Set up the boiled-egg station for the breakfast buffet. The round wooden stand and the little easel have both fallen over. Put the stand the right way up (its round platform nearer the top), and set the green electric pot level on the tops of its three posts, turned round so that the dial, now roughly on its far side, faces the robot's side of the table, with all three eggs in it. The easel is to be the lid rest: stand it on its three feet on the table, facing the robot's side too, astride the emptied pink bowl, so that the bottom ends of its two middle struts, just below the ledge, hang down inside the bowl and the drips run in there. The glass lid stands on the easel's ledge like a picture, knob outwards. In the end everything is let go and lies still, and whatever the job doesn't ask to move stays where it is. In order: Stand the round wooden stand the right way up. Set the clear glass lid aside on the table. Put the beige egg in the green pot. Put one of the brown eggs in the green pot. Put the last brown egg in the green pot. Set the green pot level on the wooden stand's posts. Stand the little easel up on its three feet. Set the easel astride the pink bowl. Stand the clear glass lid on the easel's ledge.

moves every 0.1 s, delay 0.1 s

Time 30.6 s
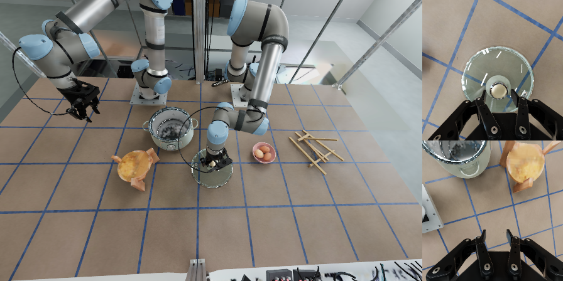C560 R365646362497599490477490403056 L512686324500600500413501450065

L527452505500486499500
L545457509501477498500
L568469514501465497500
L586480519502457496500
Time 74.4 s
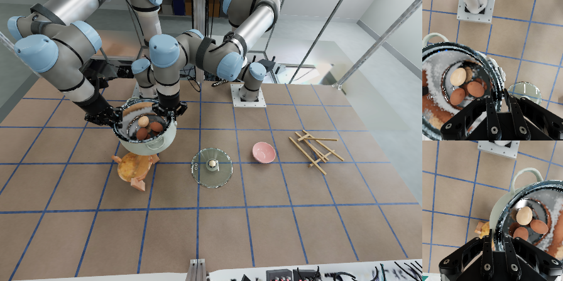C560 R407630334510600503595490531024 L460631352488599504594510532030

R495505421500458500490 L454502490499458500490
R497505422500458500490 L452502488499458500490
R501505425500458499490 L449502486499458501490
R503505427500458499490 L446502484499458501490
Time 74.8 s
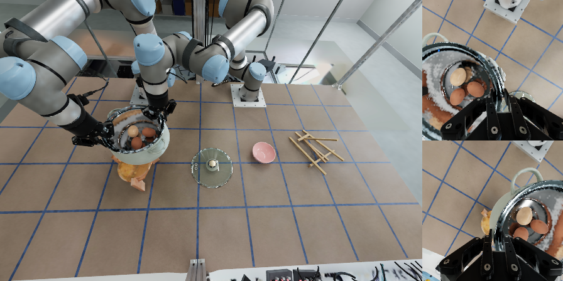C560 R405631317508600505581490558024 L450632350488599500580509559030

R505505431501459500490 L445502482499459501490
R507505435501460500490 L444502480499460501490
R508504443501464500490 L449501480500464500490
R508504451500468500490 L453501480500468500490
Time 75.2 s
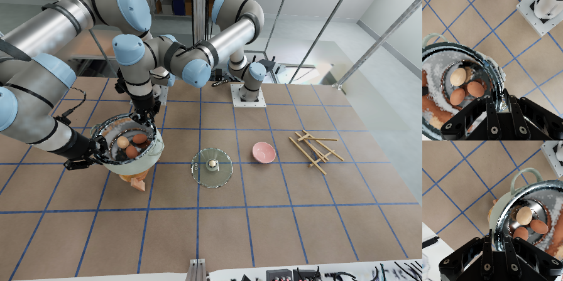C560 R406632300506599508556490582024 L437633346488599496555510583030

R507504462500474500490 L462500483500475500490
R506503471500480500490 L470500486500480500490
R505502481500486500490 L480500490499487501490
R503502488500492500490 L488499494499492501490
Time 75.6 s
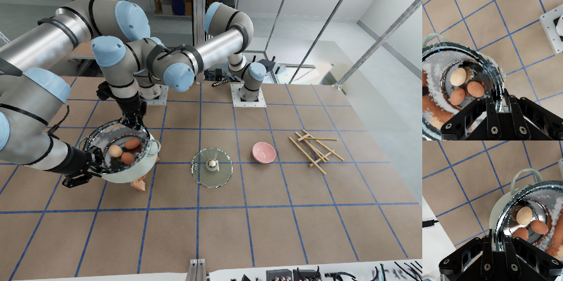C560 R407632290504599509536490593024 L427633341490599493535510593030

R502502494500496500490 L494499497499495501490
R501502497 L497499498
R501501498 L498499499
L499498499
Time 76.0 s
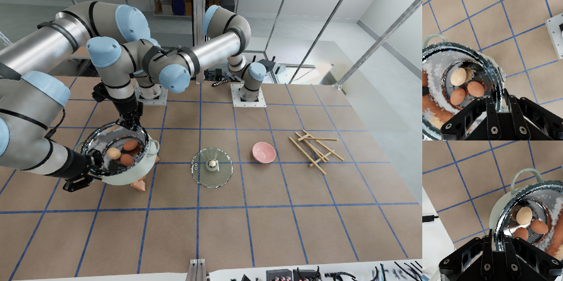C560 R408633288504599510531490595024 L425633340490599492530510595030

hold
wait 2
R500506499 L500503500
R500511499 L500507500
R500514499 L500511500
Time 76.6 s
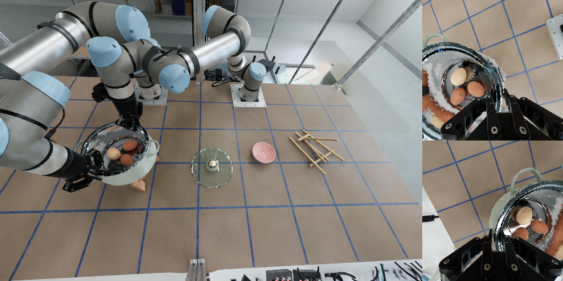C560 R408633287504599509531490595024 L425633340490599492529511595030

R500517500 L500513500
R501515500 L500512500
R501513500 L500510500
R501512500 L500508500
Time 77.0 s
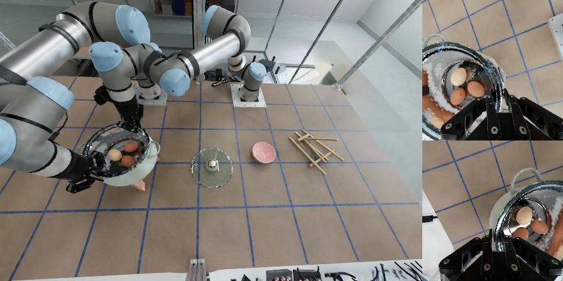C560 R408636287504599510531490595024 L425637340490599492529510595030

R501510500 L500507500
R501508500 L500504500
R501505500
R500503500
